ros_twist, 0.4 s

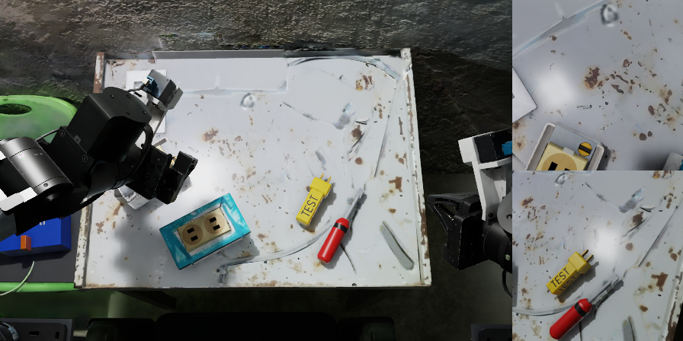R 176 -206 841, 56 47 -68, 34 -88 -33, 0. L 266 147 794, 47 -34 -81, -54 -84 4, 89. Camera -1 -8 1504, 31 4 -95, 1 -100 -3

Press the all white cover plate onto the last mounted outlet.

right_twist: {linear: {x: 0.000, y: 0.000, z: 0.000}, angular: {x: 0.00, y: 0.00, z: 0.00}}
right_gripper: {position: 0.000}
left_twist: {linear: {x: 0.166, y: 0.090, z: -0.066}, angular: {x: 0.03, y: 0.06, z: 0.92}}
left_gripper: {position: 0.090}
